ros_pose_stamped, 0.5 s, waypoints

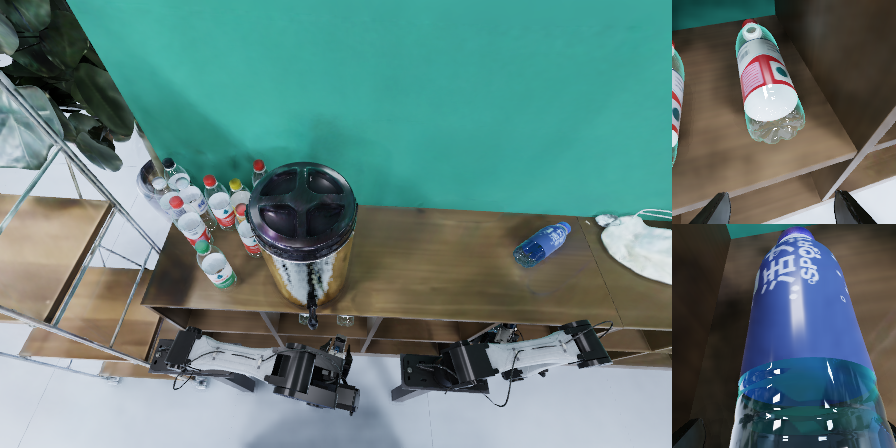R 201 -575 32, 88 -2 -47, -7 -99 -10, 91. L 95 -53 83, 86 -24 -45, -28 -96 -2, 59. Camera -130 -30 1155, 54 1 -84, 5 -100 2
right_pose: {position: {x: 0.2009, y: -0.5748, z: 0.0321}, orientation: {x: -0.856, y: 0.057, z: -0.513, w: 0.025}}
right_gripper: {position: 0.0909}
left_pose: {position: {x: 0.0954, y: -0.0527, z: 0.0834}, orientation: {x: 0.841, y: -0.124, z: 0.522, w: 0.067}}
left_gripper: {position: 0.0590}

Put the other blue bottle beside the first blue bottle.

right_pose: {position: {x: 0.1263, y: -0.5886, z: 0.0867}, orientation: {x: -0.851, y: 0.052, z: -0.522, w: -0.015}}
right_gripper: {position: 0.0916}
left_gripper: {position: 0.0597}
